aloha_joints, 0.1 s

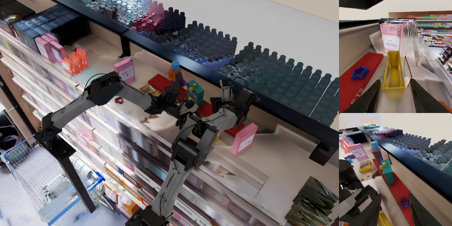R joints 0 126 98 -10 -51 -27, 563 -172 189, 50 77 -39, 82 -57 -6, 57. L joints -33 151 102 28 45 15, 475 -143 69, 18 -95 -25, -98 -19 0, 62. Camera -190 -532 1023, 50 42 -75, 64 -77 0
[-0.570, 2.634, 1.786, 0.488, 0.780, 0.257, 0.67, -0.004, 2.202, 1.713, -0.178, -0.883, -0.478, 0.61]

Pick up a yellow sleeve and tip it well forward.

[-0.571, 2.635, 1.784, 0.495, 0.751, 0.254, 0.67, -0.004, 2.202, 1.713, -0.178, -0.883, -0.478, 0.61]
